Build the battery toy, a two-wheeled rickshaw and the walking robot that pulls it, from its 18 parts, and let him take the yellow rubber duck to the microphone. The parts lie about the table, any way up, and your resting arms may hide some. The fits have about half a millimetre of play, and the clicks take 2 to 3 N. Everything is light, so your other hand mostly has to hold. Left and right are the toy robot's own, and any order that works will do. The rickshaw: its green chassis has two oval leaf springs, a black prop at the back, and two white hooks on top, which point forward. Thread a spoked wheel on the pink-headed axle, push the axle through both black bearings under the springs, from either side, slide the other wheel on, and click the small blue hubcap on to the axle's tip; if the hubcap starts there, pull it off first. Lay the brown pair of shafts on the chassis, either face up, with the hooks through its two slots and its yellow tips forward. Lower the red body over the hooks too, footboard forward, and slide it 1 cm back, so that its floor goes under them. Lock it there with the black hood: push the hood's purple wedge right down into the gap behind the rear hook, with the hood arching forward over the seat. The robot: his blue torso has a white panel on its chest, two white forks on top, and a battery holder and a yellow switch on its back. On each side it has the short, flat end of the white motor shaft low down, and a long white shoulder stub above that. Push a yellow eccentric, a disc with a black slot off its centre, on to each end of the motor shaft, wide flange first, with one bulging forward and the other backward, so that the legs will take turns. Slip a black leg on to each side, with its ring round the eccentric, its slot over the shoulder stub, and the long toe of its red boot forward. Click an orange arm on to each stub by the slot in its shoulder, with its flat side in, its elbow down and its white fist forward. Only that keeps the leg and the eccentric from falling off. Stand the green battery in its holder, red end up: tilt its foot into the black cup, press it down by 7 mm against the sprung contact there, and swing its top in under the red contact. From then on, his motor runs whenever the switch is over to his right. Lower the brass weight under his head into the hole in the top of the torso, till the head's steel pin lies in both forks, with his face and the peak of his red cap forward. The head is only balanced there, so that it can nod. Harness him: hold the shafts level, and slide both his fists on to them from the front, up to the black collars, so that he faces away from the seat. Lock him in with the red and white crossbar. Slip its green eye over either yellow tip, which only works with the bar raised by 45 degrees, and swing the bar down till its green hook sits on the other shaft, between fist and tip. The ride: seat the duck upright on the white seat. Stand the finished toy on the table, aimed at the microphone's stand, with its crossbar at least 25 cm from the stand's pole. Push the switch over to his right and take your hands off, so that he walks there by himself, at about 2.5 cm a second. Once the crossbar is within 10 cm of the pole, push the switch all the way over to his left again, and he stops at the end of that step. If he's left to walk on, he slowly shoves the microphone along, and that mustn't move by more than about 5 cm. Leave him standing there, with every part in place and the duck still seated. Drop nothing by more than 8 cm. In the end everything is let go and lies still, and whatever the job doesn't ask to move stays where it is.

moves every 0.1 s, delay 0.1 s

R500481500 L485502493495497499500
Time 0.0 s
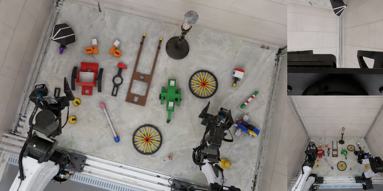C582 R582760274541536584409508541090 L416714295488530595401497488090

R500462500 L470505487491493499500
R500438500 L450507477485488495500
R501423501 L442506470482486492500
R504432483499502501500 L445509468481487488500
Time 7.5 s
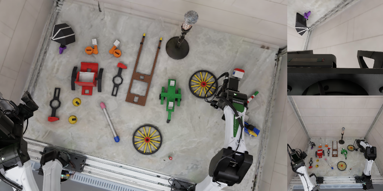C582 R605763261561575473450509414042 L382719279474563573410512458090

R501504485490499500500
R501504485490499500500
R501505485490499500500
R501504485490499500500
R500505485490499500500
R500505485490499500500
R500505485490499500500
R500505485490499500500
R500505485490499500500
R500505486491499501500
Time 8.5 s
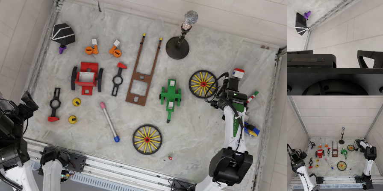C582 R605763261562574473451509413042 L382719279474563573410512458090

R500504488492499501500
R500502492495500501500
R500501494496500500500
R500501495497500500500
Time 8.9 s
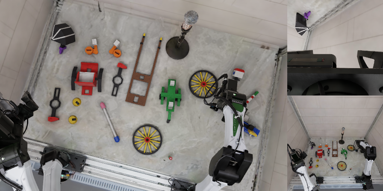C582 R605764259562573469451505413042 L382719279474563573410512458090

R500501496
R500501496
R500501496
R500502496
R500502496
R500502496
R505506494
R509509492
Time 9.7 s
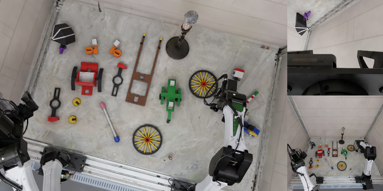C582 R605764258562572469452504413042 L382719279474563573410512458090

R511511492
R509508498
R507506502
R506505503
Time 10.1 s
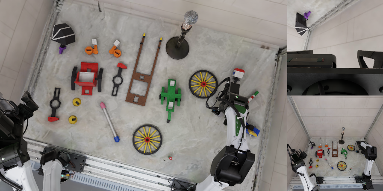C582 R608767254561571466451500413042 L382719279474563573410512458090

R507506501
R508506500
R508505501
R507505502
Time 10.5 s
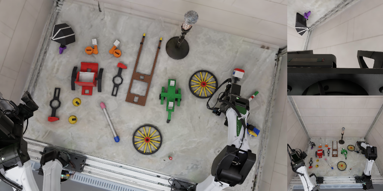C582 R609769254561572466451500413042 L382719279474563573410512458090

R505503503
R503501503
R502500503
R502499503
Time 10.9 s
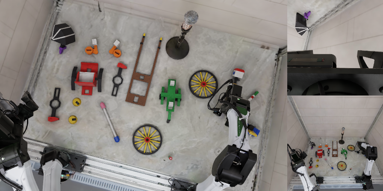C582 R610771253561572466451501413042 L382719279474563573410512458090

R502499503
R502499503
R502499503
R502499503
R501499503
R501499502
R501499502
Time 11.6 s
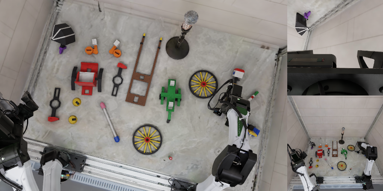C582 R611771254561572467451501413042 L382719279474563573410512458090

R501499501
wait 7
R500498501
R500498501
R500498500
R500498501
R500498501
R500498500
R500498500500500500468
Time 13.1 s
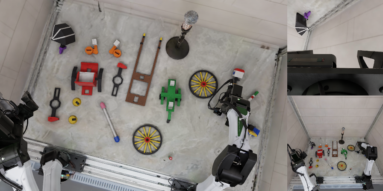C582 R611771254562572467451502413042 L382719279474563573410512458090

R500498501500500500468
R500498501500500500483
R500498500500500500489
R500498500500500500489
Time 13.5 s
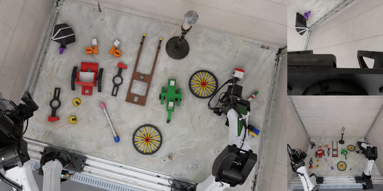C582 R611771254562572467451502413022 L382719279474563573410512458090

R500498501500500500489
R500498501
R500498500
R500498501
R500498500
R500498501
hold
hold
hold
R500498500
R500498500
hold
hold
R500498501
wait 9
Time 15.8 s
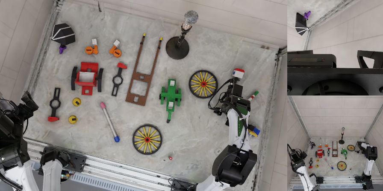C582 R611770254562572467452502413022 L382719279474563573410512458090

hold
R500491500
R500482499
R497469498503502504490
R494458497506505508490
R487457495513510516490
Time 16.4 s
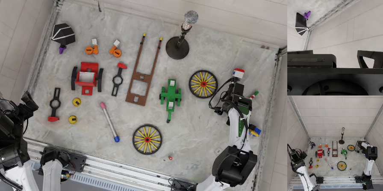C582 R611767255560573467451501413022 L382719279474563573410512458090

R481460493518515523490
R475468490522517528490
R471474491524518531490
R468477493526517532490
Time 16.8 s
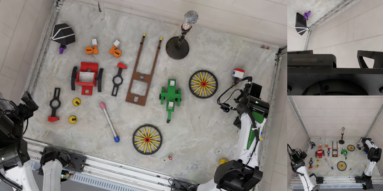C582 R609754253541587473439504421022 L382719279474563573410512458090

R466476498529516532490
R466476502532515531490
R465477504533514531490
R464485505534512531490
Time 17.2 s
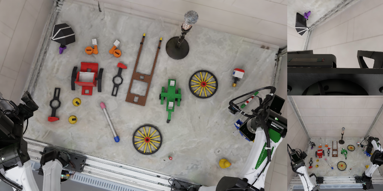C582 R605746250513599492425504434022 L382719279474563573410512458090

R465491509536512530490
R467498513539510529490
R469500517542510527490
R472503520545508525490
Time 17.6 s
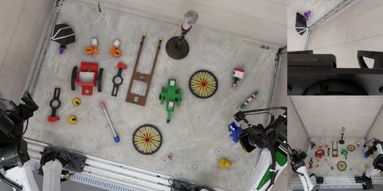C582 R598745245489598515416499445022 L382719279474563573410512458090

R474504522547507523490
R477503524549506521490
R479501524551505519490
R482497524551503515490
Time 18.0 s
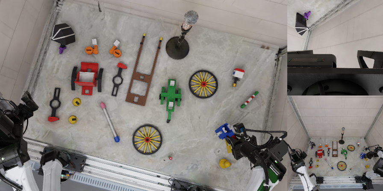C582 R589753242469580551410493457022 L382719279474563573410512458090

R484492522551502513490
R489493521545500508490
R494496519539499505490
R499497517529498501490
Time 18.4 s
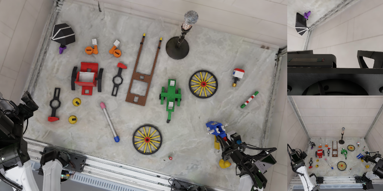C582 R583761243463554576408493461022 L382719279474563573410512458090

R501499514522497500490
R501493511517497500490
R499492507513497500490
R497491504510498501490
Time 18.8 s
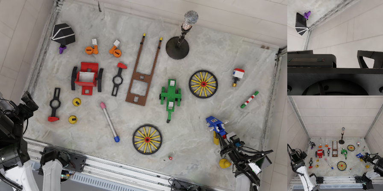C582 R584764245463542583408499460022 L382719279474563573410512458090

R495491503508498502490
R494491502508498503490
R494491502508497503490
R493491502508497503490
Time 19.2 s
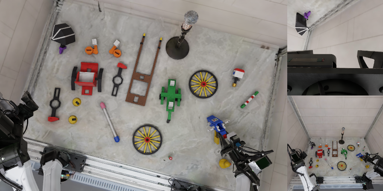C582 R585764246464542583408501460022 L382719279474563573410512458090

R493491502508497503490
R493491502508497503490
R493491502508497503490
R493491502508497503490
R493491502508497503490
R493491502508497503490
R493491502508497503490
R494492501507498503490
R495493501505498503490
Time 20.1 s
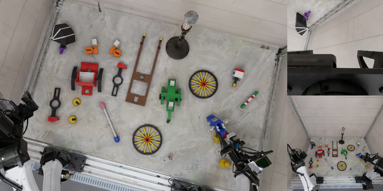C582 R584763246463539584409502459022 L382719279474563573410512458090

R497494501504499502490
R498495501503499502490
R498496501
R498496500
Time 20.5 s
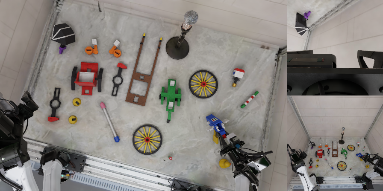C582 R584763246462537585409502459022 L382719279474563573410512458090

R498497500
R498497500
R498497500
R498497500
R498497500
R499498500
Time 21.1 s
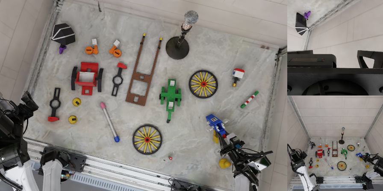C582 R584762246462536585409502459022 L382719279474563573410512458090

hold
hold
hold
hold
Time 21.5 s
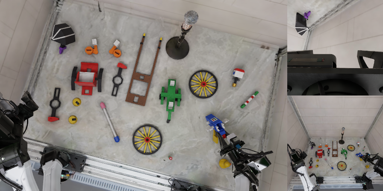C582 R583762246461535585409501458022 L382719279474563573410512458090

R500503500
R500506501499501500490
R500509501
R500508502
R501507502
